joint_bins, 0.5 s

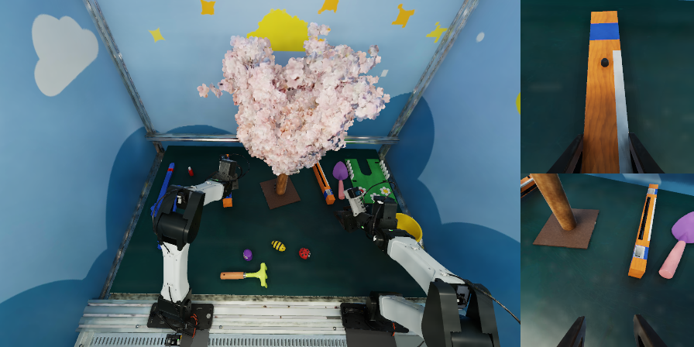R joints 2 68 30 -3 -25 -15, 325 -246 110, 71 39 -59, 45 -89 -6, 43. L joints -15 120 75 -1 -17 -17, 523 211 45, 73 11 -68, 14 -99 -1, 36. Camera -126 62 870, 64 0 -77, 1 -100 1

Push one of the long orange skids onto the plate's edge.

132 171 135 178 99 126 147 103 101 97 121 106 104 0
